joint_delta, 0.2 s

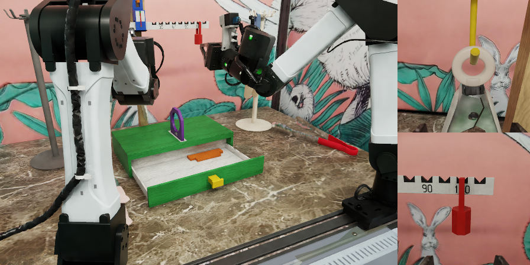R joints 33 102 55 64 26 -7, 463 -93 317, 96 10 25, 10 -99 -1, 48. L joints -27 102 59 45 -33 1, 498 158 261, 99 11 1, 11 -99 0, 69. Camera -320 291 410, 84 -37 -38, -40 -91 0

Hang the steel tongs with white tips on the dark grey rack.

R500500500500500500499 L500503515486501498501
